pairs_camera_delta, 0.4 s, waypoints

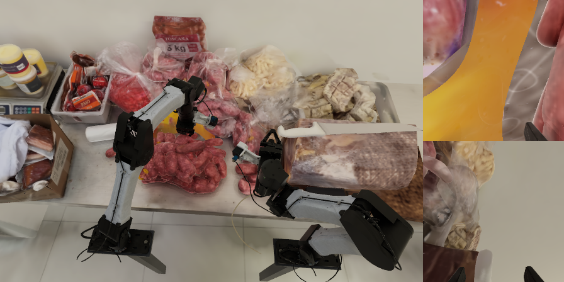R 199 -11 832, 24 -81 53, -10 -57 -82, 54. L -91 -47 1026, 1 49 87, -14 87 -48, 58. Camera 914, 0 -54 -84

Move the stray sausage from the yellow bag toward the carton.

R: position x=-4 y=+0 z=-1 rotation rx=+0.0 ry=-0.8 rz=-0.7 grip=+1 | L: position x=+1 y=+24 z=+49 rotation rx=-1.2 ry=-0.8 rz=-0.4 grip=-10
